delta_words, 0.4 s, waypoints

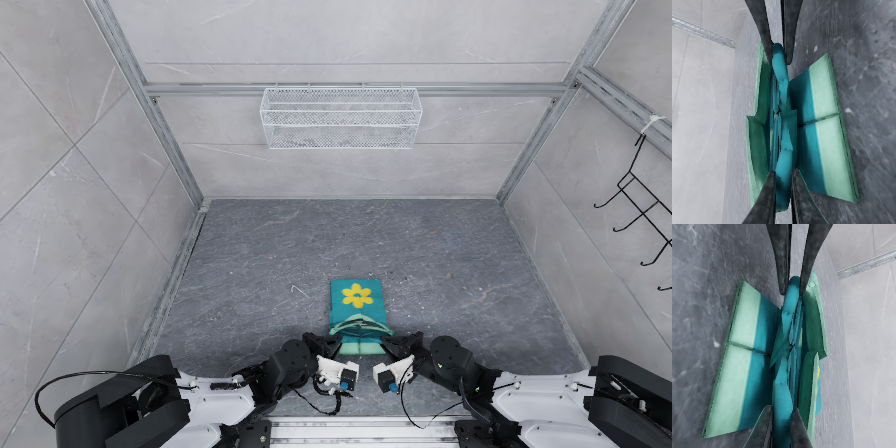R 121 734 238, -71 44 55, -7 -82 56, 11. L 6 734 240, 67 44 59, -4 83 -56, 12. Camera 799, 0 77 64, 100 0 0

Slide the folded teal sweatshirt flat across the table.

R open 18 L right 0 tipaway 0 open 18
